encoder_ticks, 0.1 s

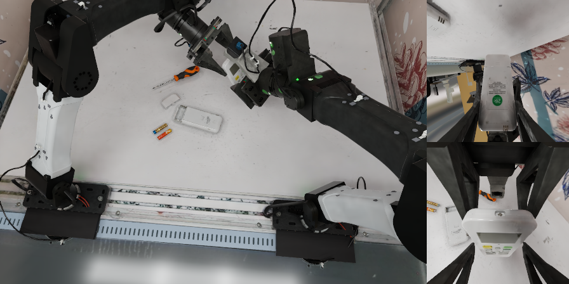R joints 28 73 42 -12 -11 -30, 302 -110 140, 55 51 -66, 80 -54 25, 74. L joints -32 130 115 -65 64 -87, 316 -73 173, -41 -80 -44, 81 -54 23, 54. Camera -112 -70 700, 39 3 -92, 8 -100 0
2366,2874,2526,1912,1925,1711,74,1682,3531,3362,1307,2772,1063,54

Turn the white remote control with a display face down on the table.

2351,2813,2526,1844,1913,1701,74,1682,3533,3362,1309,2775,1063,40
